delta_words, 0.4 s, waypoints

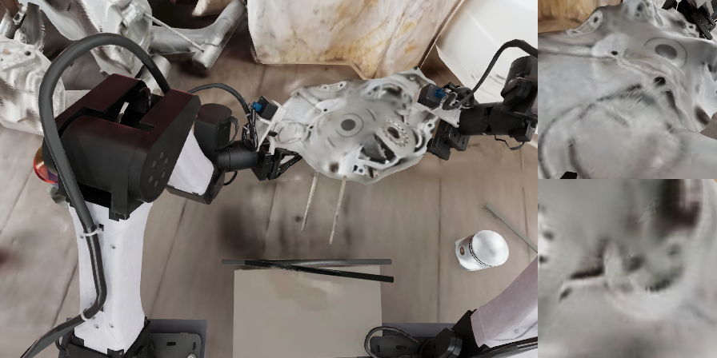R 319 607 371, -52 75 41, 35 -25 90, 92. L 44 620 321, 87 36 33, 46 -37 -81, 58. Camera 684, 0 93 37, 100 0 0

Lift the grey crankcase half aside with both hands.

R left 23 up 27 near 7 tipaway 4 ccw 3 tipleft 9 L right 15 up 32 near 11 tipaway 4 cw 6 tipright 3 close 1
